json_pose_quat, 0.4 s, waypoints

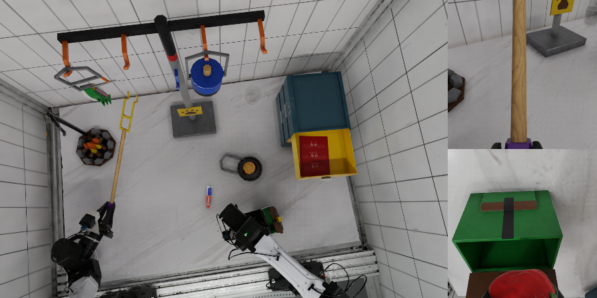R 214 -195 121, 10 -31 -94, 98 17 4, 41. L 336 305 135, 83 -49 -27, -50 -86 2, 20. Camera 283 -74 1164, 19 -3 -98, -14 -99 0
{"right": {"position": [0.214, -0.195, 0.121], "rotation": [0.140, 0.637, 0.753, -0.089], "gripper": 0.041}, "left": {"position": [0.336, 0.305, 0.135], "rotation": [0.165, 0.770, -0.202, 0.582], "gripper": 0.020}}

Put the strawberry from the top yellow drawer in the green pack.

{"right": {"position": [0.206, -0.200, 0.117], "rotation": [0.138, 0.626, 0.758, -0.118], "gripper": 0.039}, "left": {"rotation": [0.165, 0.772, -0.204, 0.579], "gripper": 0.009}}
